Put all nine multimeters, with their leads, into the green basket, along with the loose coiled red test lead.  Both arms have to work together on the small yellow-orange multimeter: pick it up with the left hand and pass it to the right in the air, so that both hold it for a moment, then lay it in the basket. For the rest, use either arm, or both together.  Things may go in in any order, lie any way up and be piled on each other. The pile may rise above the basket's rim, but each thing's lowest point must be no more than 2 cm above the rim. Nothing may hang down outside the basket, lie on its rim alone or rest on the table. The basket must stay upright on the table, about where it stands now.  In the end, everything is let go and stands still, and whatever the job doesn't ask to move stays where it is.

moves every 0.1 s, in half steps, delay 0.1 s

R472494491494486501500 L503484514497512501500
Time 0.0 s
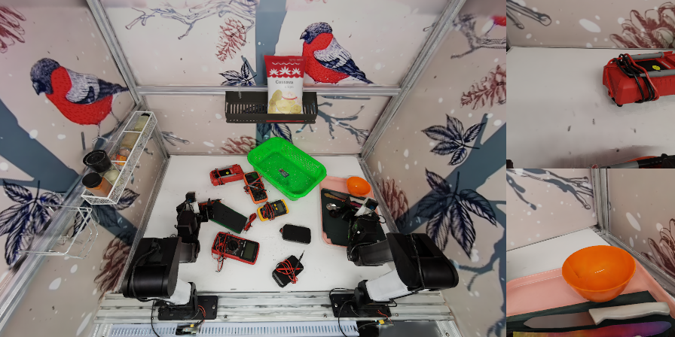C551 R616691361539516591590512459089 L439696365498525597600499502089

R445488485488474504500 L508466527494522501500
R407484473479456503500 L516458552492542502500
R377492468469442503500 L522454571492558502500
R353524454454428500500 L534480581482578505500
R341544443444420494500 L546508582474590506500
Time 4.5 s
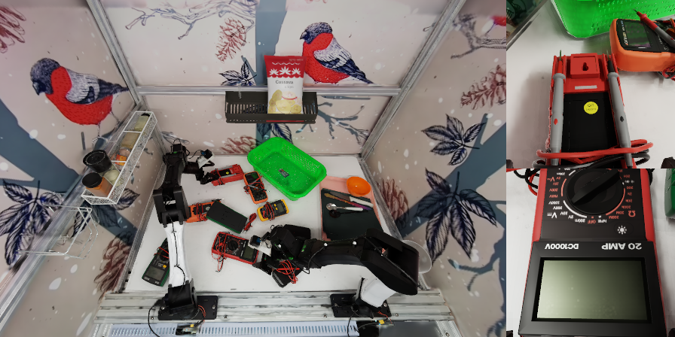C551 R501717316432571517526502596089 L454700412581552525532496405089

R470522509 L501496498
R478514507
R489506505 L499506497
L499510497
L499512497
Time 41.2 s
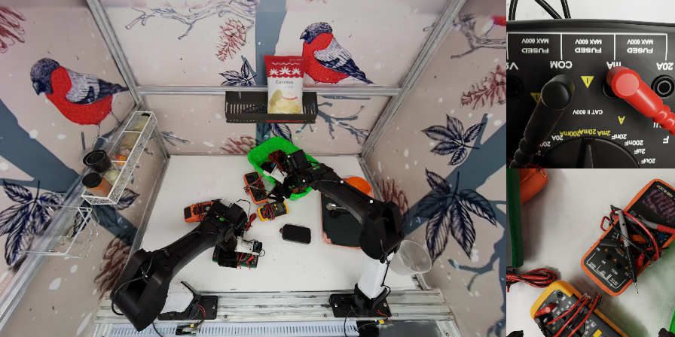C551 R516684366444580521544507590077 L485706313524597491483495402083

R444490443515498506500 L506502509
R459496475515502506500 L506502506
R468502498514504507500 L503502502
R477490509514504507500
R486486510513504506500
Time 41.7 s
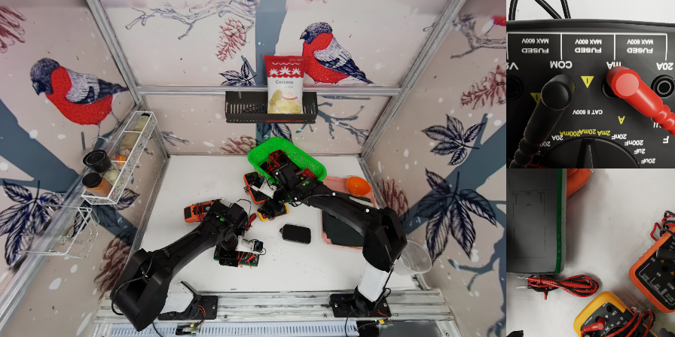C551 R508688358443579522541504591077 L486706314525596493482497402083

R489486505509504504500
R492490502508504503500 L498504499
R493490500505504503500 L498504499
R494490498505502503500 L497504498
R496490499 L498504496
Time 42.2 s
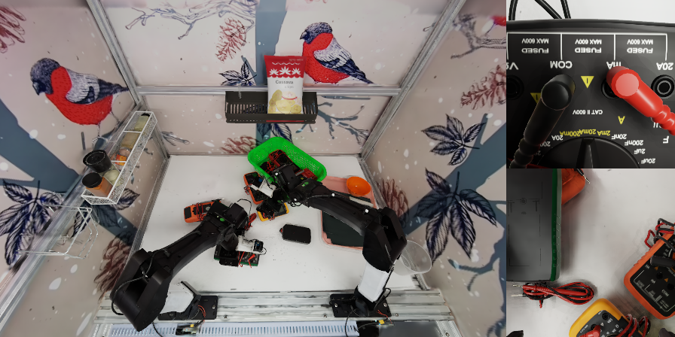C551 R508687359442578524542503591077 L486706315525596493482498402083

R498490499 L498504496
R500486500 L498504496
R500486500 L499502497
R500486500 L498502499
R500488500
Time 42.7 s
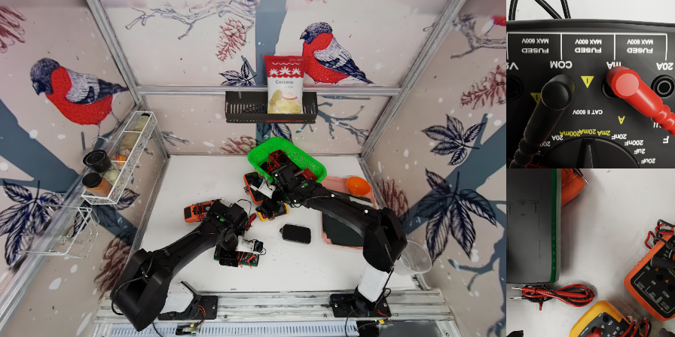C551 R507687359442577525542502591077 L486706314525597493482498402083

R500494500
hold
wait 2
L500522500
L500544500
L500552500
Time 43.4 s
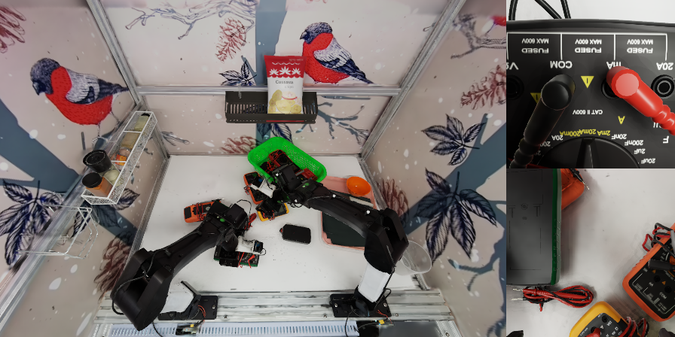C551 R507686359441577526542502591077 L485711313524597491482495402083

L504544505
L508532513505500496490
L512528515505500496490
L508518513
L506508509
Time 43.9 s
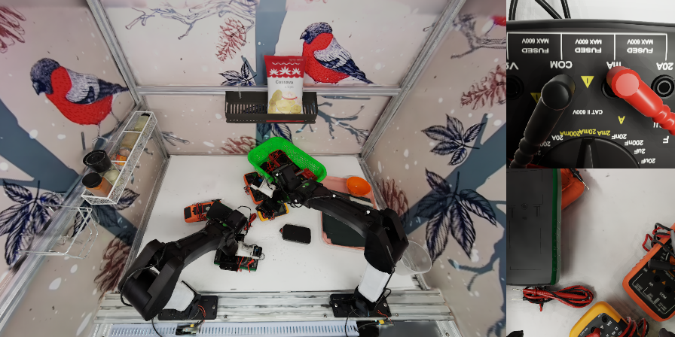C551 R507686359441577526542502591077 L485718313523597490482495402083

L506500509
L504498505
L502498504
hold
hold
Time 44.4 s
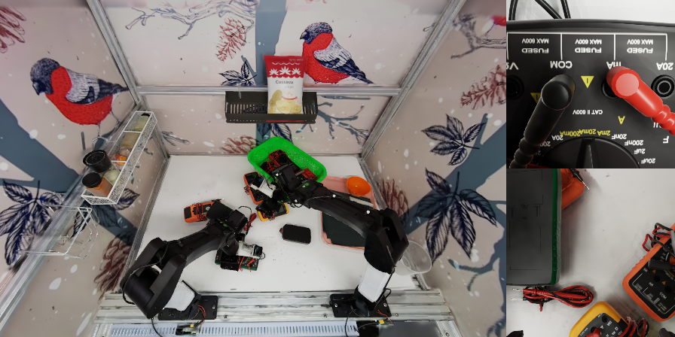C551 R507686359441577526542502591077 L485718314524597492482496402083

R500500500500500500512 L502498501501500498514
R498500499500500500512 L502498501501500498506
R500500500500500500507 L502500501501500498506
hold
hold
